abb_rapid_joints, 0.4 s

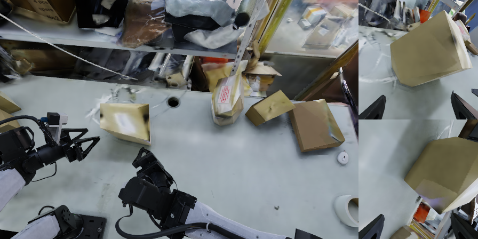R joints 73 102 58 -2 35 -74, 219 85 104, 71 39 -58, 37 49 79, 88. L joints 31 70 24 -11 62 22, 274 301 113, 69 -62 -38, -43 -77 47, 86. Camera 99 -20 700, 41 5 -91, 11 -99 0
T_ROB_R: MoveAbsJ [73.2,101.8,57.9,-1.7,35.4,-74.5], vmax, fine, tool0;
T_ROB_R: g_MoveTo 88.1;
T_ROB_L: MoveAbsJ [31.0,69.6,24.5,-10.6,62.3,21.7], vmax, fine, tool0;
T_ROB_L: g_MoveTo 86.5;

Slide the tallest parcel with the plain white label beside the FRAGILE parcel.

T_ROB_R: MoveAbsJ [72.8,90.5,52.7,-9.4,39.2,-58.5], vmax, fine, tool0;
T_ROB_R: g_MoveTo 86.9;
T_ROB_L: MoveAbsJ [34.7,91.6,15.6,24.0,71.9,28.1], vmax, fine, tool0;
